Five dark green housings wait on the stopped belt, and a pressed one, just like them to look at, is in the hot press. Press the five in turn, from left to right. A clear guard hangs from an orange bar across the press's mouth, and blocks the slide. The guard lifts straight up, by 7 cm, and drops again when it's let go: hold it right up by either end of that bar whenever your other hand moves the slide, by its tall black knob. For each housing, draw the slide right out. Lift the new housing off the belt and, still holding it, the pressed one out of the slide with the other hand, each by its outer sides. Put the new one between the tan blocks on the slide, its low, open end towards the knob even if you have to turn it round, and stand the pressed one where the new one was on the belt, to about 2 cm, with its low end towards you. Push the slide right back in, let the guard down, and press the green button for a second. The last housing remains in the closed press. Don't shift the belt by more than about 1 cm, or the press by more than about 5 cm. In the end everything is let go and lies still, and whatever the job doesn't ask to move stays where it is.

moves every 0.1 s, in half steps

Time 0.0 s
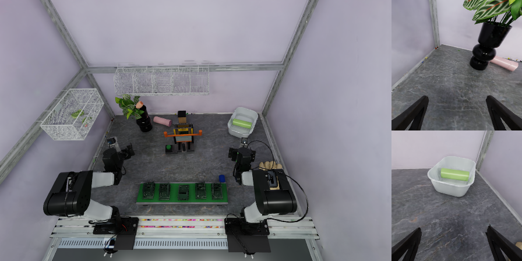C551 R564701381523536590597491479092 L392697385479530593596489525093

R494508492492504500500 L520516494486512497500
R490516482483506500500 L540534491472522497500
R466506478480506500500 L571524491463538498500
R442486479482506502500 L590502496460550500500
R412466484483502503500 L613476502459562502500
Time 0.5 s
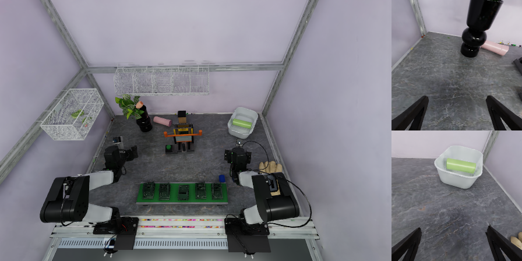C551 R556702378521545587598488483092 L401700384496545589599491510093

R398462484482502504500 L623470500456570505500
R381466481479500504460 L631472494451576510460
R371470477476500504460 L633476487449580515460
R363476474475498503470 L630480487452578520468
R358484476472498503489 L624488487452576523489
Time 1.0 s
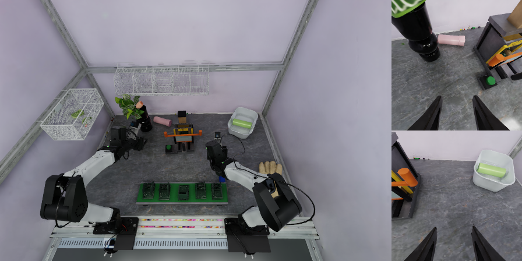C551 R524692378507554584600493496045 L426688389529564571594495466046

R361500473470498502494 L612490489459570524494
R364504473472498500500 L599484493468564524500
R375504476475500500500 L576482496480550520500
R382504480479500499500 L559482499489538514500
R404504484483502500500 L534494494492524509500
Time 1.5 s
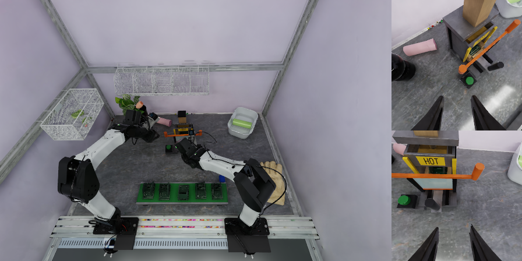C551 R491690375497566575600497506042 L443682392541576551578499438043

R418506487489502500500 L515500493494514506500
R448508491493502499500 L507502493494508503500
R465508496 L504500496499506501500
R487508499 L506496500
R497504500 L507494501
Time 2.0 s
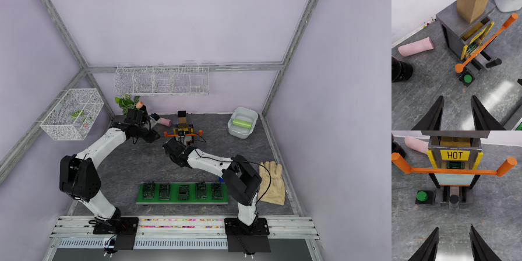C551 R481692374496569573600498508042 L444683391541578548576499435043

L507494501
L507496501
L504498501
hold
hold
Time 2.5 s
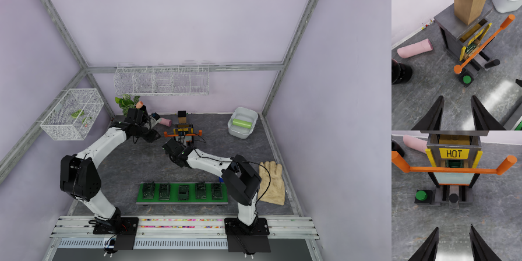C551 R481692374497569572600497507042 L444682391542577547575499434043

hold
hold
hold
hold
hold
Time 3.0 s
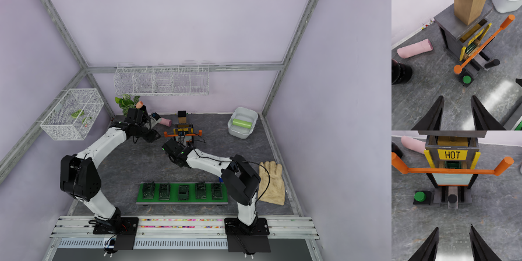C551 R481692374498569573600496506042 L445682391542577547575499434043

hold
R492506511500498503500 L504504510
R486510520501496504500 L510510521503498500500
R485524538501496504500 L520526531
R483532548501496504500 L527538538
R488540561500496506500 L532544545504496499500
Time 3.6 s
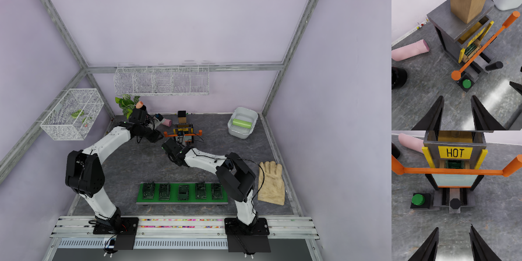C551 R480697378499569573600496506042 L448688394543578545574498432043

R489542565500496506500 L533544549506494500500
R491536558501494504500 L529536545506494500500
R491530550501494504500 L524530541506494500500
R490516533501494504500 L513516530504494499500
R489506523501494504500 L504506524504492499500
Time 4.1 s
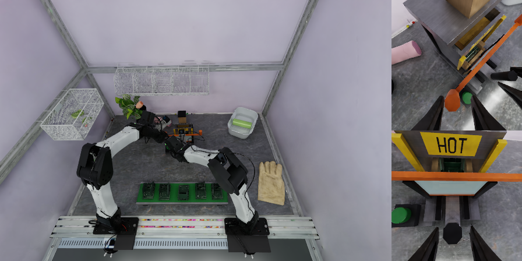C551 R480705387500569572600495505042 L454696399543579543573498432043

R490498513501494504500 L497498517506492500500
R490496510500494506500 L497494514506494500500
R493498507499496504500 L496496513506494500500
R494500509499496504500 L497496511503494500500
R496500507 L497498511503494500500
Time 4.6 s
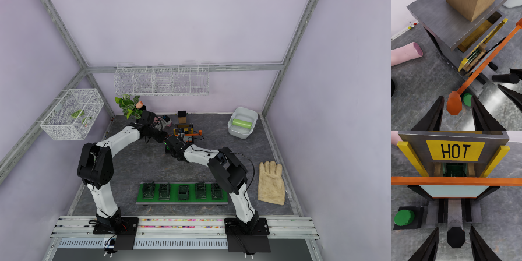C551 R479704388499568573600496505042 L454696400543578545574498432043

R499504504 L497498509
R499504501 L497500506503496500460
L499502504501498501460
L499502501500500500480
L500502500500500500484
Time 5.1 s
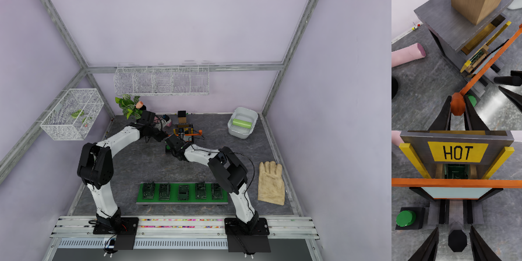C551 R479704389497569573600498507042 L454696401542578547575499434018

L500502500500500500483
R501504499 L500502500500500500483
R501504499 L500504497
R501502499 L499504496497500500490
L496492487493500501490
L494478480489500503490
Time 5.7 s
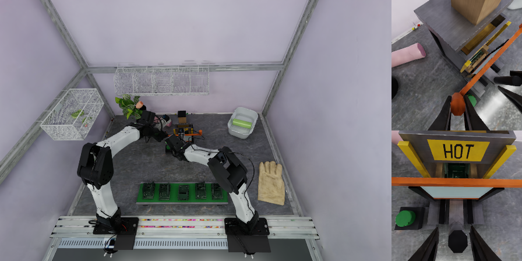C551 R479704389497569572600498507042 L454695401542578547575499434018

L494448480489500503490
L494424480490500502490
L497410489494498500490
L500402494500498497490
L501422499
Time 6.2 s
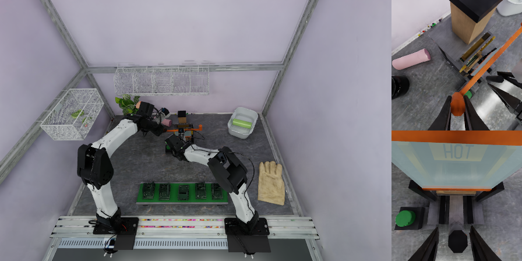C551 R479704389497569572600498507042 L454684401541580545574500433018

L501442501503498494490
L501464501504498493490
L501476501504498493490
L503478503503500494490
L504478501503500494490
L504478501503500494490
L504478501503500494490
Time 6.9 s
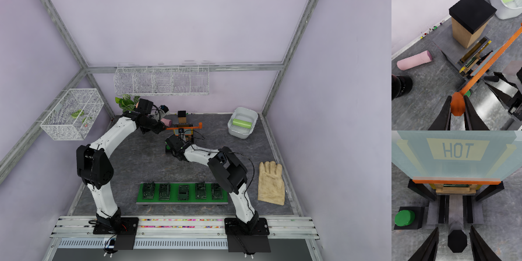C551 R479705389497569572600497507042 L454679401540580545574500433018

L504478501503500494490
L504480501503500494490
L504484501503500494490
L504486501503500494490
L504486501503500494490
L504486501503500494490
L504488501503500494490
L504488501503500494490
L504488501503500494490
L504488501503500494490
L504488501
L504488501
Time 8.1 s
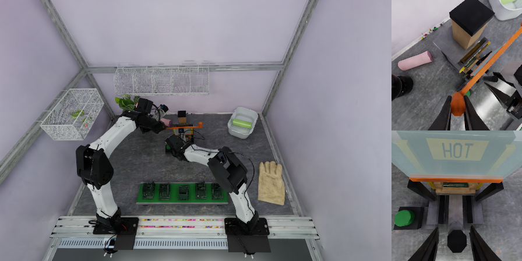C551 R479705389497569572600497507042 L454678401541579545575500433018

L504490501
L504492501
L504492501
R500500500500500500460 L504492501
R500500500500500500460 L504492501
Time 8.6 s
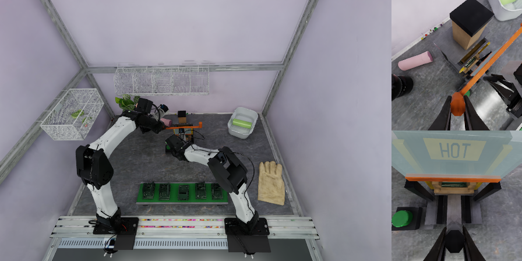C551 R480705389498569572600496506020 L454678401541579545575500433018

R499500501500498500480 L504492501
R497500500501498501481 L504492501
R497500500501498501481 L504494501
R499498499 L504494501
R501498499501500501490 L504494501
R507498470503502500490 L504494501
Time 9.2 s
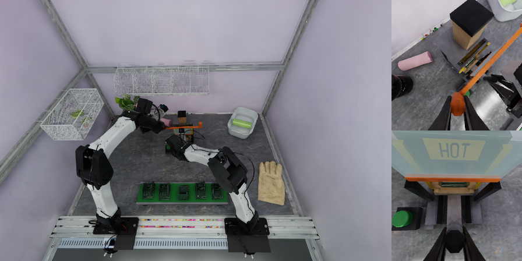C551 R480705389498569572600497506020 L454678401541579546575499434018

R514496443503504500490 L504494501
R522498398501506499490 L504494501
R527498367500506494490 L503494500
R527498355499506493490 L503494500
R527498358499506493490 L504494501
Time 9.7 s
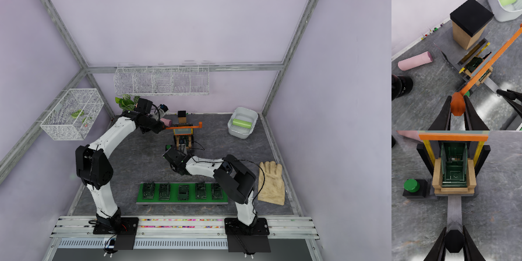C551 R480705369497568573600498506020 L454678401541579546575499434018

R521498378499504496490 L503494500
R515496394499500496490 L503494500
R513496424 L503494500
R512496442 L503494500
R510496459 L503494500
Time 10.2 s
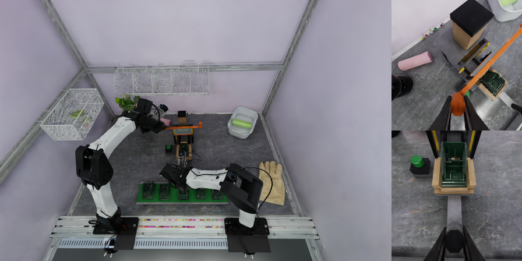C551 R481704353497568573600498505020 L454678401541579546575499434018

R507496467500498497490 L503494500
R505494477 L504492504
R504494482 L504492507504500499490
R504494490500496497531 L507504513508500497490
R503494494500496497531 L510516518513500496490
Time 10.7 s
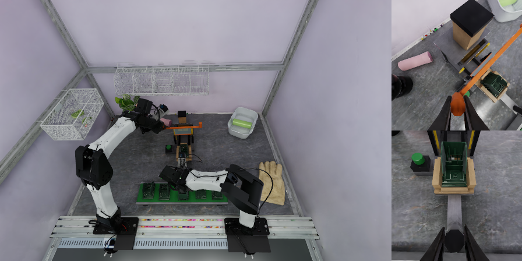C551 R481705351497568573600498505037 L454678401542578547575499434018

R513490493499498493524 L510548518511500497490
R524486493496500487500 L509580517508502500490
R525458486497500489500 L506610511500502503490
R518428481499500493500 L501632504493502507490
R501406484501500501500 L500618503490502510490
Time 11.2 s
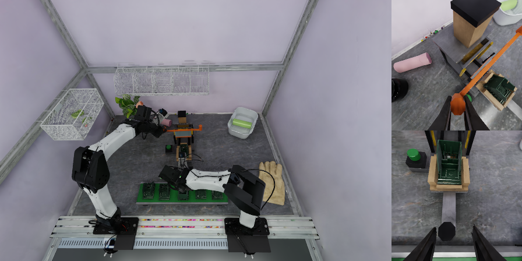C551 R483700349501570571600493506049 L454685401545573551576499435018

R490402485503500508500 L497602500487502513490
R486436480499500504500 L497586500487502513490
R487470476 L497582500487502513490
R470492468490500496500 L497582500487502513525
R454506464486498494500 L497582500486502514525
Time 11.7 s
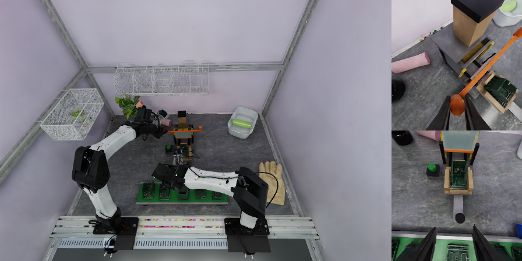C551 R477689346497570571600497508049 L456684402550569552575496434031

R435514458483498492514 L493582490483504517521
R427520451480498492514 L469604472475500534500
R420522444477496492508 L450592457472498540500
R419522443474496492500 L437574447472498540500
R422522443474496492500 L414554419475498540500
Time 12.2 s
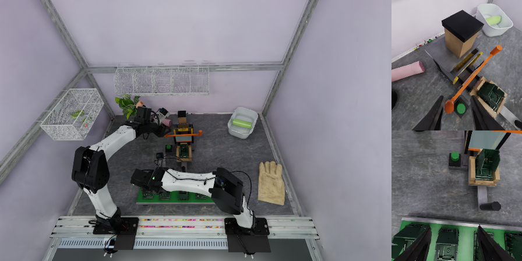C551 R457691339495576565599496512063 L459681400556565551572491431042

R424522443476496490500 L396534395481500537500
R432522444477498489500 L370546373482500538500
R437522447480498489500 L362572364479498541500
R449520455483498492500 L367604367474498541500
R460520464486498492500 L374618374469498543500
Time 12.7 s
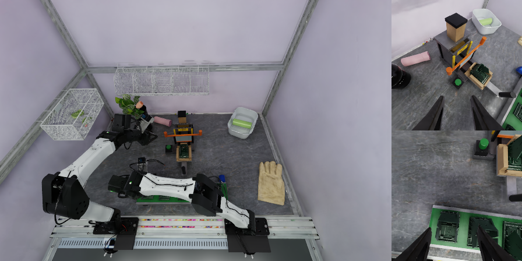C551 R439692331492581558599499516063 L442672381556562555573494432042

R479516473487498493500 L394616405469496543500
R488516480491500494500 L412606427471496541500
R504516484493500493500 L436602448471498538500
R506516486493500493500 L447604457469498537500
R506516489494500494500 L453604459469498537500
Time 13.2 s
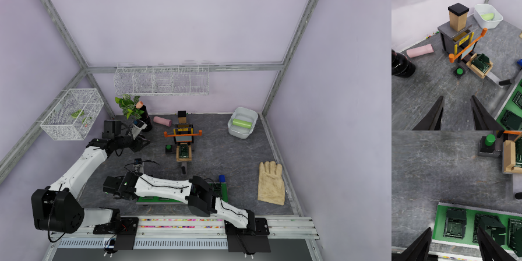C551 R436692330492582556599499516063 L435673375555562556574496433042

R503516489494500494500 L454604461469498537500
R503516489494500494500 L454600464469498537500
R503516489494500494500 L454598464469496537500
R504514490496500496500 L456592468471496536500
R504510493 L457582472472494531500
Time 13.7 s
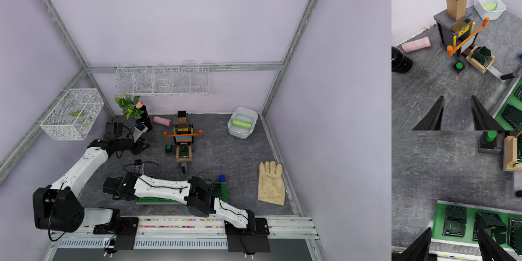C551 R436693329493584555599498516063 L434679373552568551573496432042

R503504497 L463564478479494527500
R503502500 L469542481485494521500
R503502500 L477524486490496516500
R503502500 L484514490493496510500
L491506494496496504500
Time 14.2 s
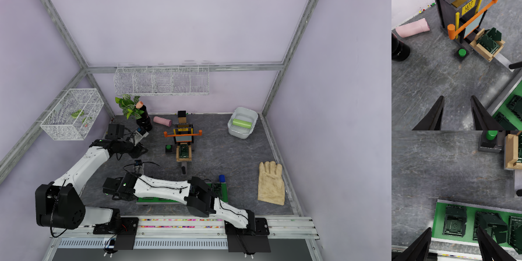C551 R436693328493584554599498516063 L430686370544577547574499433042

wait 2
L503496503
L503496503
L503496503
L503494503
L503496503
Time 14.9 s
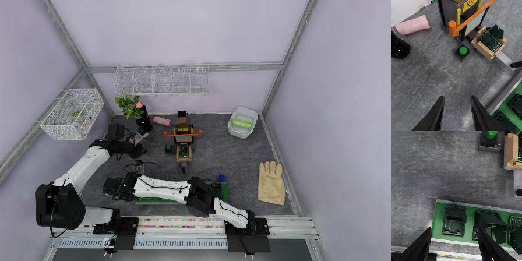C551 R436694328494584554599497516063 L429686370542578546575499433042

L503496503
L503496503
L503496503
L503496503
L503496503
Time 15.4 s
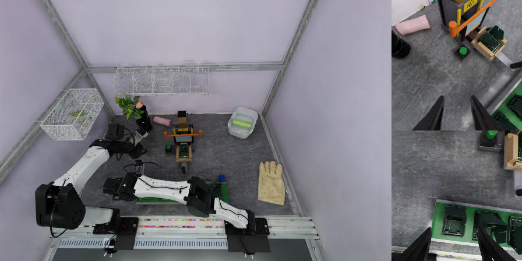C551 R436694328494584554599497516063 L429686370542578546575498434042

R497504500 L503496503
R494512497500498503500 L501496501
R496528496
R494536494
R490530496501498507500
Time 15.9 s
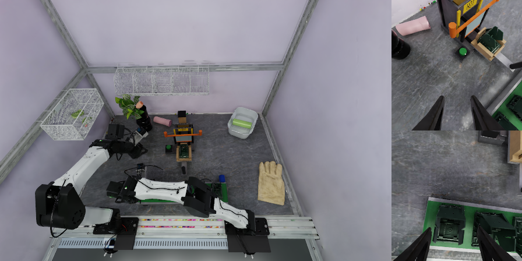C551 R438702328497585553598493516063 L430686370543577546575498434042

R484524499502498510500
R486518500502498510500
R486510500502500510500
R489500500502500510500
R489492500502500510500
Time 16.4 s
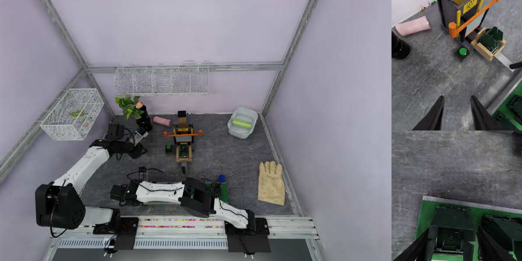C551 R438709327497585553598494516063 L430686370543577546575498434042

R492486500501500507500
R489480500501500507500
R490478499501500507500
R490478499501500507500
R489478500503500508500
R490478502501500507500
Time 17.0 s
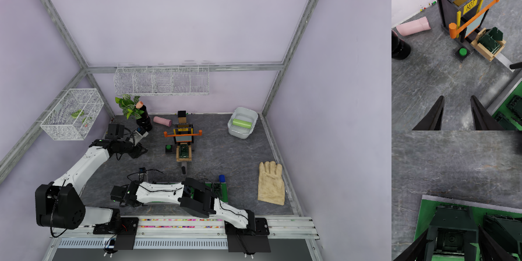C551 R438710327496584553598494516063 L430685370543577547575498434042

R493478501501500507500
R494480503501500507500
R494480503
R497486503
hold
R501504501
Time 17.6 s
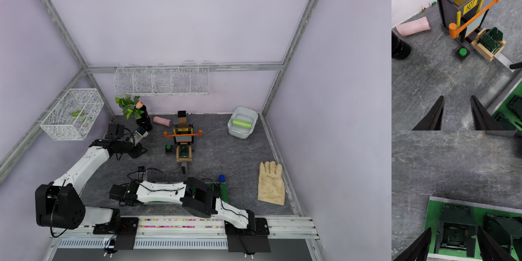C551 R436707327493584554599498517063 L430685370543577547575498434042

R504506501
R504506501
R503506500
R504506501
R504506501
R503506500
R503506500
R503504500
R503504500
R503504500
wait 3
